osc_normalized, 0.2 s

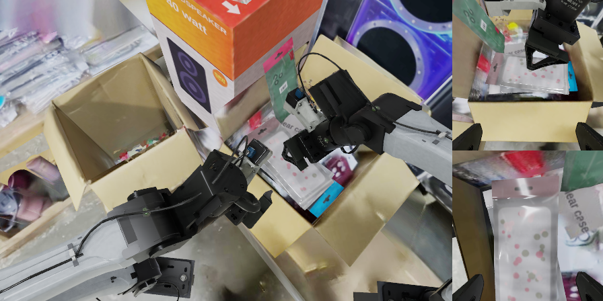R 303 -14 537, 17 36 -92, 67 -72 -16, 91. L 189 96 616, 58 -48 -65, -64 -77 0, 92. Camera -3 101 1200, 39 7 -92, 11 -99 -3

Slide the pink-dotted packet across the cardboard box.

[-0.005, 0.017, -0.027, 0.000, 0.000, 0.000, -1.00, 0.000, 0.000, 0.000, 0.000, 0.000, 0.000, -1.00]
